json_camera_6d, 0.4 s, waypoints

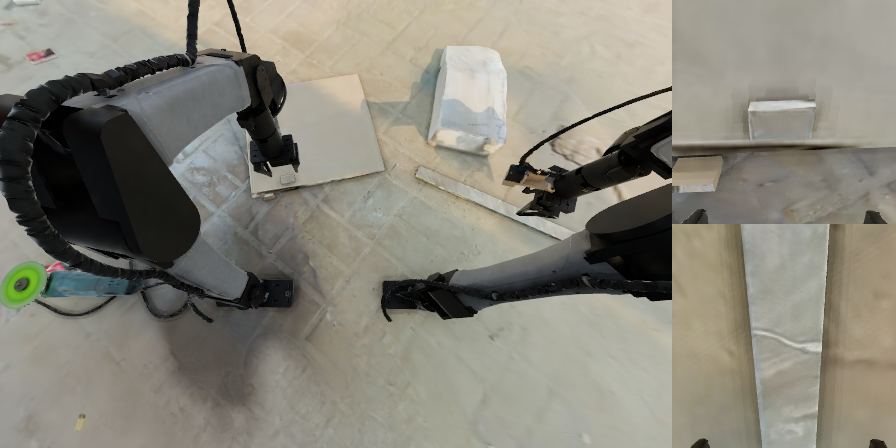R 512 -60 508, 0 25 97, 46 -86 22, 69. L -146 -146 516, 3 33 94, 98 -18 3, 69. Camera 550, 0 -24 -97
{"right": {"position": [0.512, -0.060, 0.508], "rotation": [-0.889, -0.445, 0.109, 0.458, -0.861, 0.221], "gripper": 0.069}, "left": {"position": [-0.146, -0.146, 0.516], "rotation": [-0.174, -0.926, 0.334, 0.984, -0.175, 0.027], "gripper": 0.069}}

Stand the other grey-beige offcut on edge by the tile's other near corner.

{"right": {"position": [0.511, -0.061, 0.506], "rotation": [-0.890, -0.442, 0.111, 0.456, -0.864, 0.216], "gripper": 0.068}, "left": {"position": [-0.148, -0.144, 0.535], "rotation": [-0.159, -0.888, 0.431, 0.987, -0.160, 0.034], "gripper": 0.068}}
